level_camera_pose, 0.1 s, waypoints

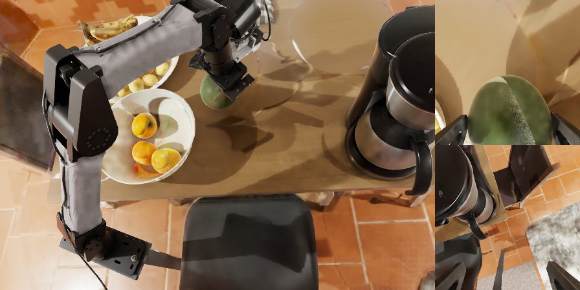R 342 365 128, 16 87 46, 95 -1 -32, 92. L -85 592 450, -4 97 24, 66 21 -72, 91. Camera 689, -15 89 42, 99 17 0
R586591282516587546595499468092 L479648362496597524566521428091

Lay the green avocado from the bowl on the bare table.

L478654360492598520564521426079
